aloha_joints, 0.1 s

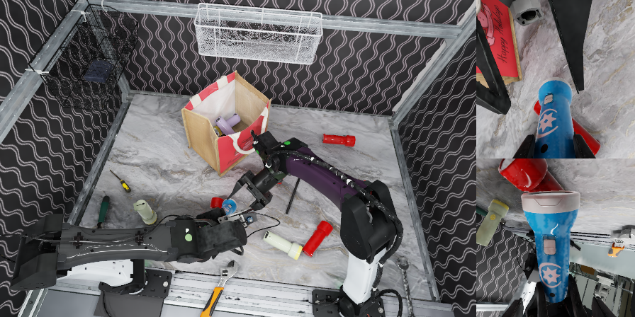R joints 38 113 89 -63 -51 69, 219 36 146, -46 64 -62, -58 -74 -34, 57. L joints -73 71 44 -35 -37 1, 180 71 134, 68 -18 -71, -68 -49 -54, 33. Camera -85 20 884, 53 4 -85, 11 -99 2
[-1.267, 1.231, 0.767, -0.609, -0.642, 0.020, 0.35, 0.670, 1.974, 1.561, -1.092, -0.898, 1.203, 0.61]

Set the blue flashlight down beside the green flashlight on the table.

[-1.281, 1.204, 0.796, -0.514, -0.664, 0.011, 0.13, 0.619, 1.977, 1.626, -1.203, -0.828, 1.122, 0.62]
